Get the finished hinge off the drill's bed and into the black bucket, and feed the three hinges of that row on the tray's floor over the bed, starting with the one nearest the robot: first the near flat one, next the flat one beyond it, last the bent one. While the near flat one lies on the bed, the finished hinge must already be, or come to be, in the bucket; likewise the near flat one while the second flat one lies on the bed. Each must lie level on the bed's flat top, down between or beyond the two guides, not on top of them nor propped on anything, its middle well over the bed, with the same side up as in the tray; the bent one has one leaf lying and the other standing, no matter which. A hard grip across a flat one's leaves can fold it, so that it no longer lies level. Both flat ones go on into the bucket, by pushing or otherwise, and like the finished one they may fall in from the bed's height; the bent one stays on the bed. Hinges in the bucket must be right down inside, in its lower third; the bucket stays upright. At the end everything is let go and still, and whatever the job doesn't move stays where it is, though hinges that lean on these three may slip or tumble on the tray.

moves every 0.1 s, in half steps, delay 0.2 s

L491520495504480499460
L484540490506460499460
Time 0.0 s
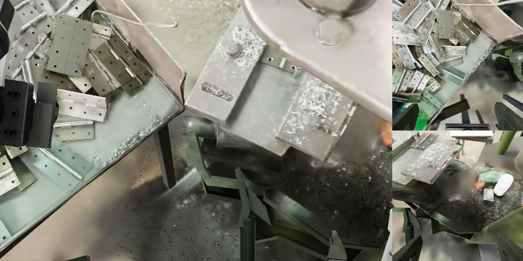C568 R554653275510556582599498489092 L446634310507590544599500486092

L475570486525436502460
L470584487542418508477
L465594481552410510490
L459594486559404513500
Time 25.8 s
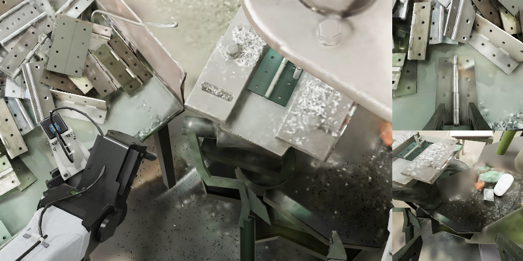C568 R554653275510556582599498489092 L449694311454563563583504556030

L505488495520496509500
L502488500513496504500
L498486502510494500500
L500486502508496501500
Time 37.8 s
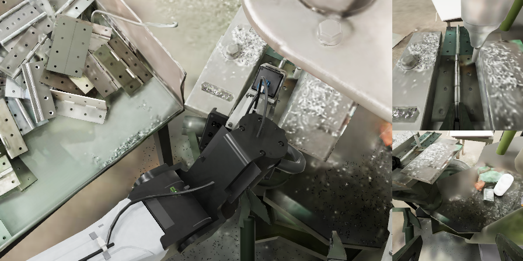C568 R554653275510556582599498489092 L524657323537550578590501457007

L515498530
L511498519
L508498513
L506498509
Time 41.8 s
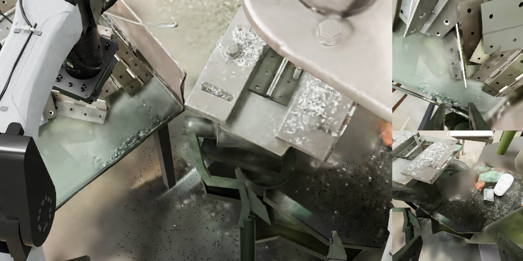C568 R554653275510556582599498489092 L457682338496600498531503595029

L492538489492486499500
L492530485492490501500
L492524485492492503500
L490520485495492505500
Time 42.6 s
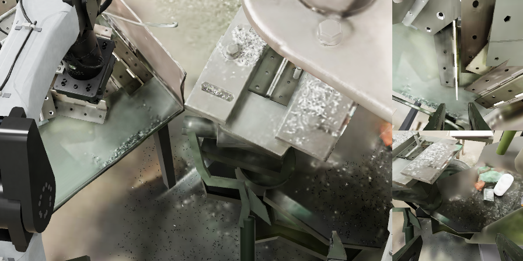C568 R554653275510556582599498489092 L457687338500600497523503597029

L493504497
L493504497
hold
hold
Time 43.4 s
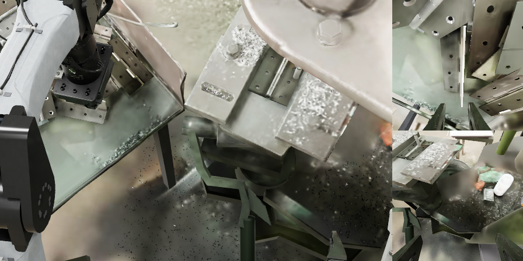C568 R554653275510556582599498489092 L456689338498600496521504598029

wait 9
L502514502500502500500
L503530504498506500500
L502536502
L502536502498504500500
L502532500
L501524496494502499500
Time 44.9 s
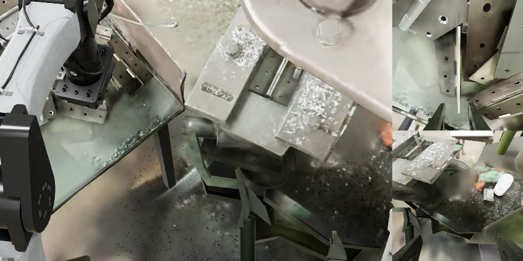C568 R554653275510556582599498489092 L456692339499600499521502598029

L501518496494502499500
L502518498494502501500
L502518498494502501500
L502518498494502499500
L502514498
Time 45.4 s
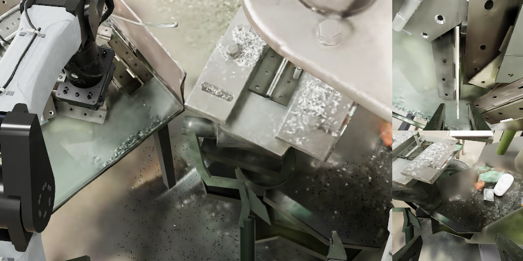C568 R554653275510556582599498489092 L456693339499600498521502598029

L502506500
L502506500
L502506500
L502504502
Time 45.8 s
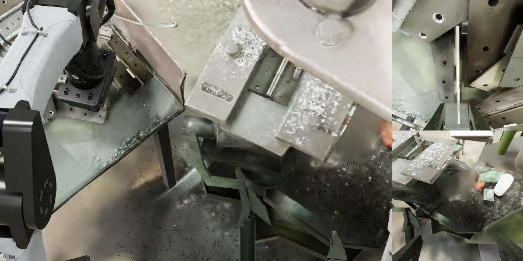C568 R554653275510556582599498489092 L456694339499600496522504597029

hold
L503494504
L503490504
L503490504
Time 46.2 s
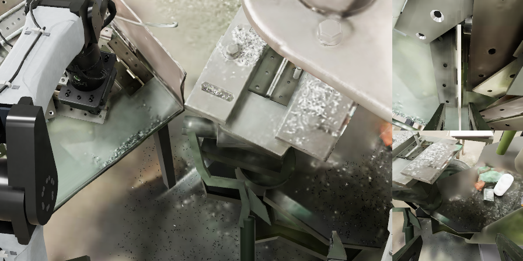C568 R554653275510556582599498489092 L456696338499600495522505597029

L503490504
L501490504
L501492504
L501492504
L501492504
L500492502
L501492504
L501492504
L501492504
L501492504
L501492504502500502471
L501492504502500502471
L500496500502500500492
hold
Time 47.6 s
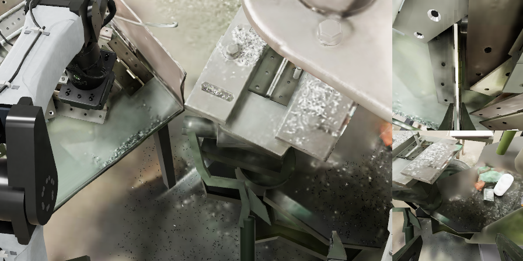C568 R554653275510556582599498489092 L456695339499600496522505597002

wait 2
L509490493500504502499
L519482489
L520478473500526502499
L521472456500546502499
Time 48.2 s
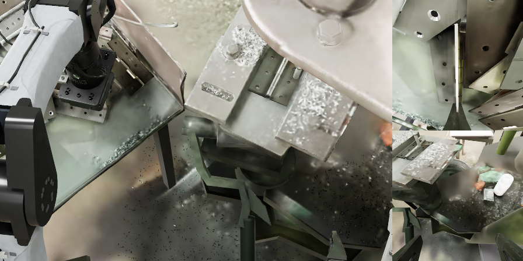C568 R554653275510556582599498489092 L457694339499600496523504597002

L514476435498570502499
L509478428500588502499
L501490429500596502499
L495508430496598503499
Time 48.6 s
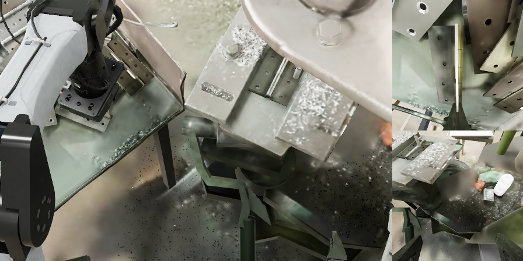C568 R554653275510556582599498489092 L459689329500600498553502585002

L494518438495590505499
L496522446495582505499
L496522462497558505499
L497518470497536505499
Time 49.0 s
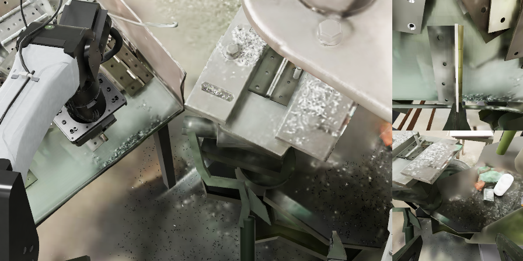C568 R554653275510556582599498489092 L459689321500600499582500557002

L497516480495520505499
L497516484495512505499
L498516488495508505531
L498516488495506505531
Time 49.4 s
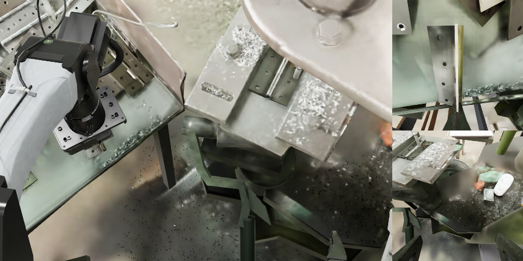C568 R554653275510556582599498489092 L459689319500600500588500548008

L486516486509500519518
L473516482523496533500
L469510481541494544500
L467506485555490550500
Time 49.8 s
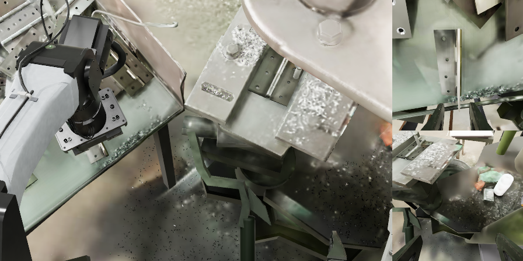C568 R554653275510556582599498489092 L458690319492599512589502546032

L467508483559490553500
L465510481559488555500
L464514479559490555500
L464516479560492557500
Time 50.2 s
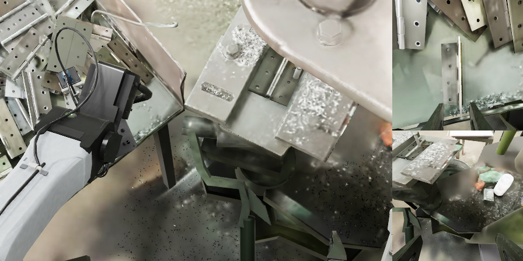C568 R554653275510556582599498489092 L458690320475586544589502546032

L470520478553494552500
L474522476548494547500
L485522480534496533500
L489532481518500523500
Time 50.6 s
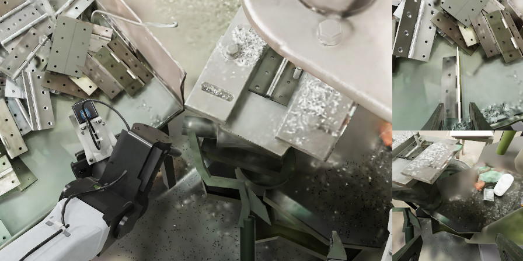C568 R554653275510556582599498489092 L459691320463557573589499546032

L487530484503498518500
L485528482493498517500
L485524484492498513500
L488524486492498513500
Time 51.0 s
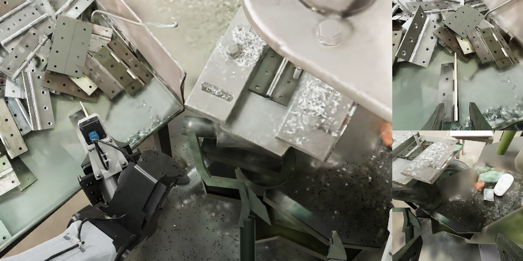C568 R554653275510556582599498489092 L459691320461546579589498545032

L488526486492498511500
L488526486492500511500
L490520489493500509500
L495510495497500505500
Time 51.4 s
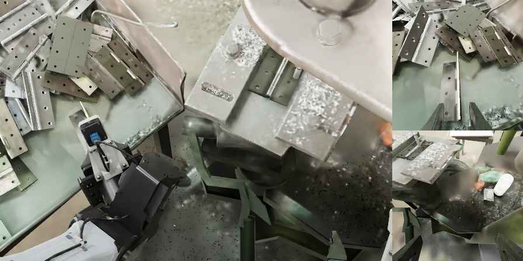C568 R554653275510556582599498489092 L458694318458547578589503546032

L500504498
hold
hold
hold
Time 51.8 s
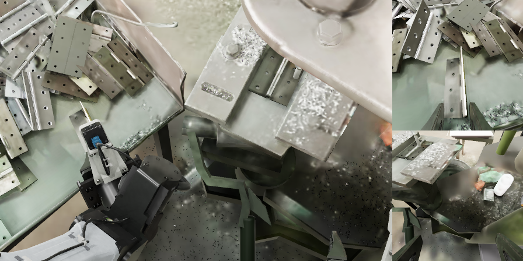C568 R554653275510556582599498489092 L458694318458547577589505546032

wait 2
L506500509498500502488
L511500519497498505488
L511498520499498504494
L513490520
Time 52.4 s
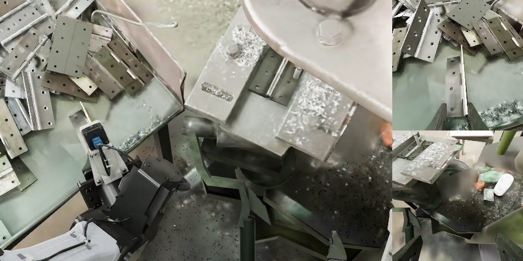C568 R554653275510556582599498489092 L458696318456547576588508546021

L510488515
L510488513
L510488515
L510488515
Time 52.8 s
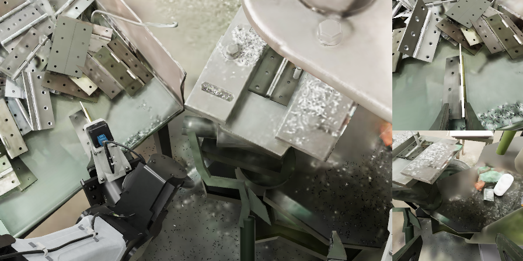C568 R554653275510556582599498489092 L458696318455547576588509546020

L508490513
L505494507
L503498504
hold
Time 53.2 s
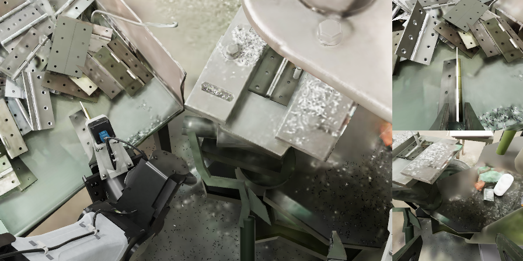C568 R554653275510556582599498489092 L459695320455547576588508546020

L502500502500502498480
L500500500500502498480
hold
hold
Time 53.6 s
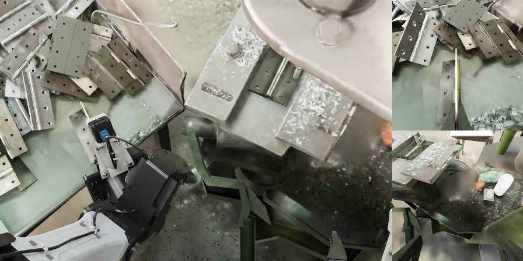C568 R554653275510556582599498489092 L459694320456546577588508546002

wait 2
L508474497500506498499
L513448494500512498499
L520402487504518497499
L528362485508520497499
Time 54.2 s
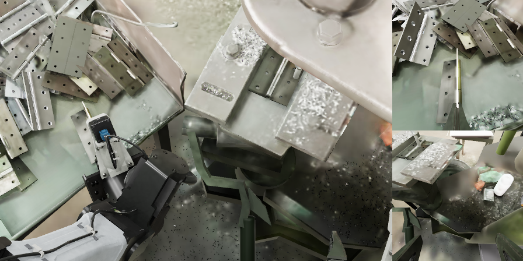C568 R554653275510556582599498489092 L460692318459550576590510542002

L542338481514526496499
L551334478515530494499
L554344467512534496499
L555350463510534498499
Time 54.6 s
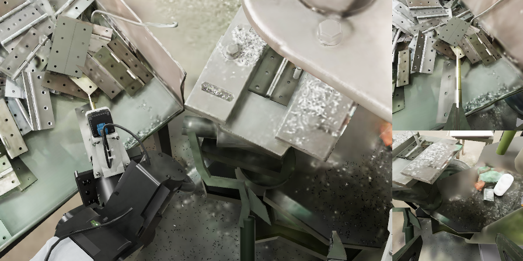C568 R554653275510556582599498489092 L465672313471550582596509528002

L557350461510536498499
L556348459510536496499
L570362458506542499499
L586376458504548499499
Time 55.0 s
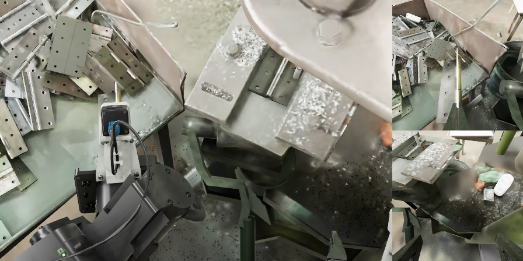C568 R554653275510556582599498489092 L476651306491551586599510505002

L614414466502556502499
L633448473501562504499
L639482482501560506499
L636498491503556504499
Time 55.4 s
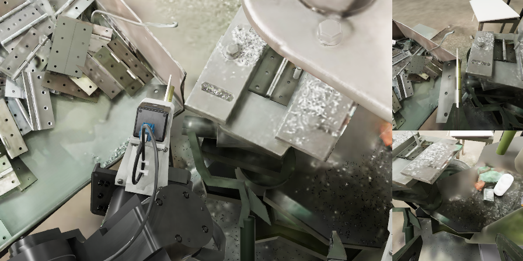C568 R554653275510556582599498489092 L494635299518550585596508475002

L594520507504536501499
L554540520504516501499
L520552521501504504499
L501552522499496506499
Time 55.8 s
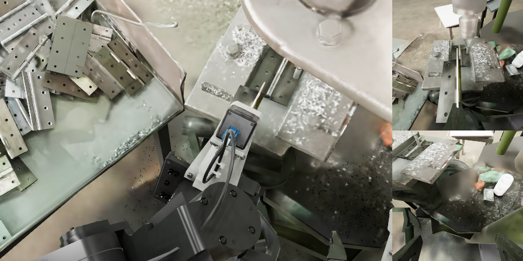C568 R554653275510556582599498489092 L513636299540546579588505452002

L495530517501494504499
L494516511
L493512509
L491512509
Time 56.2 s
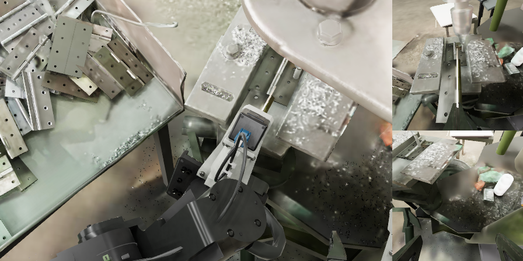C568 R554653275510556582599498489092 L514641301540548578587506452002

L491512509
L491512509
L493510507
L495506505
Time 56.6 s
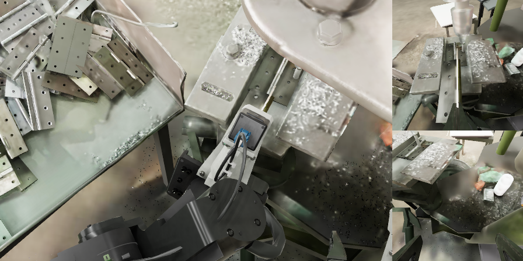C568 R554653275510556582599498489092 L514642301539548579588506452002

L495502505
L495500505
L496500503
hold
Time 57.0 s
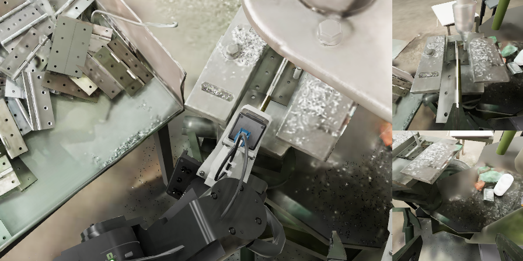C568 R554653275510556582599498489092 L513643302538548579588507454002

hold
hold
hold
L500510500
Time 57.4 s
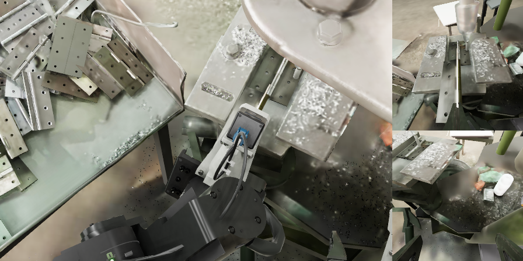C568 R554653275510556582599498489092 L513643302537548580589507454002

L498520500
L496538499
L496546499
L496542499
L496532499
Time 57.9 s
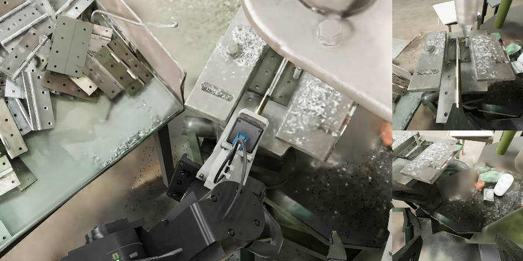C568 R554653275510556582599498489092 L513650302537548580589508454002

L498518498
L498510498501500496499
hold
hold
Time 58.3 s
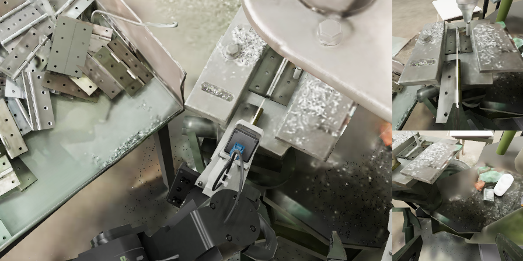C568 R554653275510556582599498489092 L513654303537548580589507454002

L497498496
L497498496
L498498498
hold
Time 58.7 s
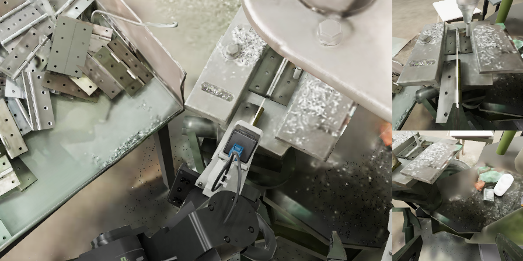C568 R554653275510556582599498489092 L513654303537547580589507455002

hold
L507500507500504502499
L514502514498506502499
L525502532498506502499
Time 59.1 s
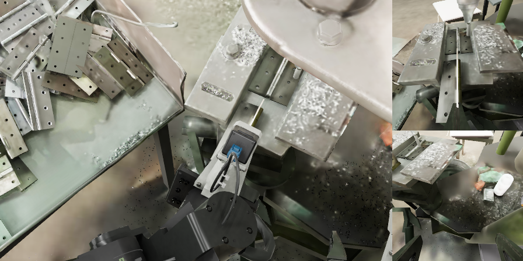C568 R554653275510556582599498489092 L513654303537547580589507455002

L538502547498506502499
L543502556498506502499
L544502558498506502499
L544504560496506503499
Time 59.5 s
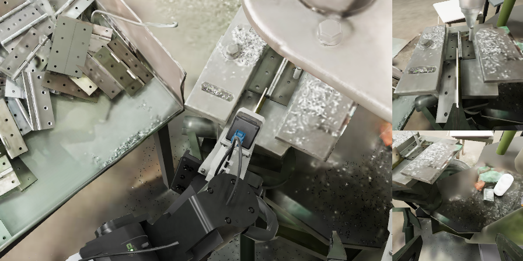C568 R554653275510556582599498489092 L515654309537546581589506455002

L546504562496506503499
L546504562498506502499
L546504562498506502499
L541504556498506502499
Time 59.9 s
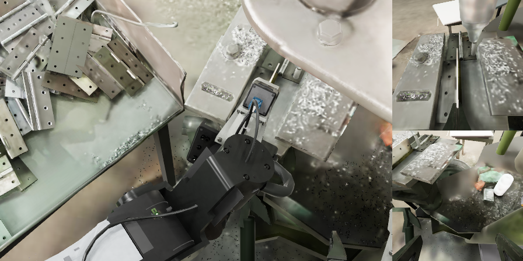C568 R554653275510556582599498489092 L520654320536546581590506456002

L539502555
L533502541498504500499
L527502532
L522502521
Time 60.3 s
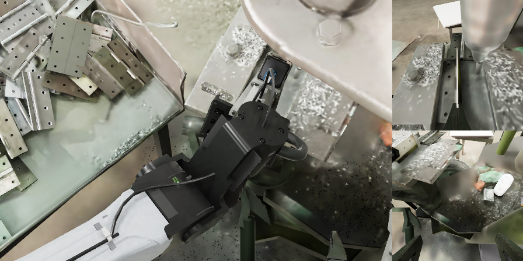C568 R554653275510556582599498489092 L524654327536546581590506456002

L519502515
L518502513
L518502511
L518502511
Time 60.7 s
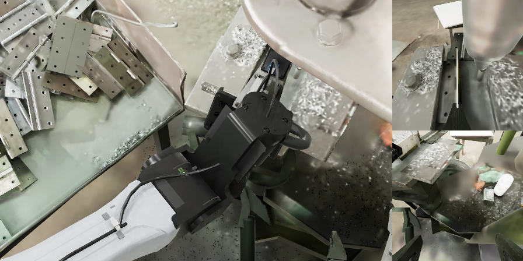C568 R554653275510556582599498489092 L524654328536546581590506456002

L518502511
L515502508
L511502502
L508502499
L506502497
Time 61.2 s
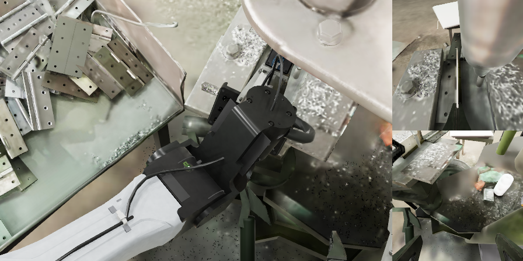C568 R554653275510556582599498489092 L526654330537547581589506456002

L504502497
L504502497
L504502497
L504502497
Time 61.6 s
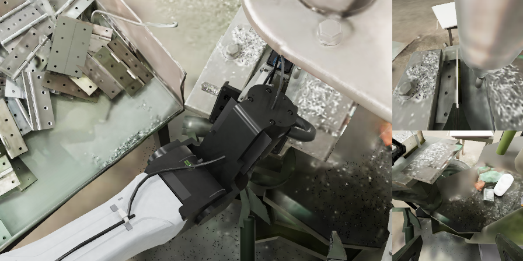C568 R554653275510556582599498489092 L526654330537547580589506456002

hold
hold
hold
hold
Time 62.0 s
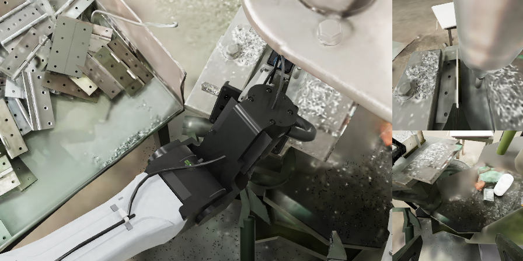C568 R554653275510556582599498489092 L526654330537547580589506455002

hold
L502502498500500500519
L502502498500500500519
L498500500500500502512
L494494501
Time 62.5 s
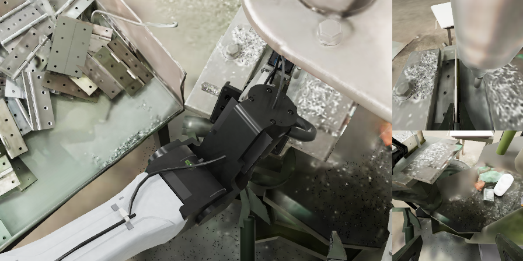C568 R554653275510556582599498489092 L527655330538548579589506454019

L492492501
L494490503
L489486494504494497500
L484478486504494497500
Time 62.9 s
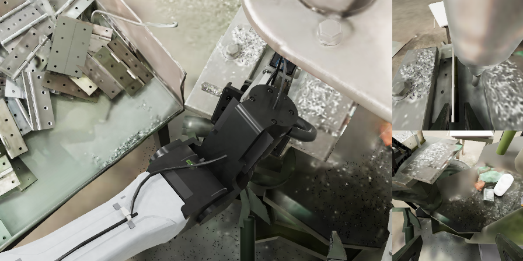C568 R554653275510556582599498489092 L527656329538548579588507454019

L465466461504492497500
L453454435503492495500
L446452417505492493500
L444464416503492493500
L455488434500494498500
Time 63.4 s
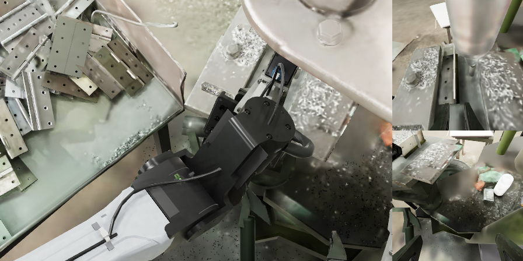C568 R554653275510556582599498489092 L523648320538546580588507453019

L467502455498496500500
L476512477496494503500
L480518489496494503500
L485516494498494500500
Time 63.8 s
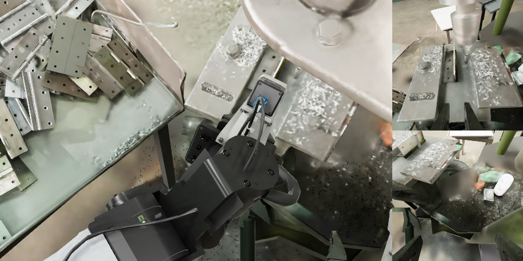C568 R554653275510556582599498489092 L519644312539546580588507453019

L485512496
L485512496
L487514496
L489510496
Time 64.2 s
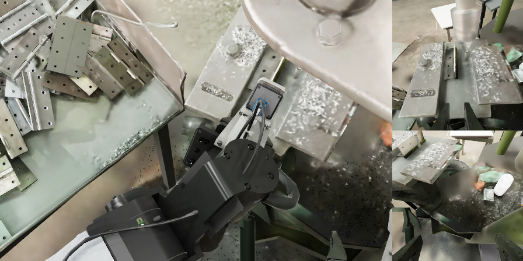C568 R554653275510556582599498489092 L518645311538547580588507453019

L493506497
hold
hold
hold
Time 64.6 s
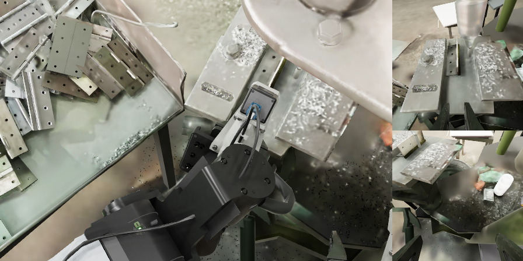C568 R554653275510556582599498489092 L517646311537547580589507455019

hold
hold
hold
hold
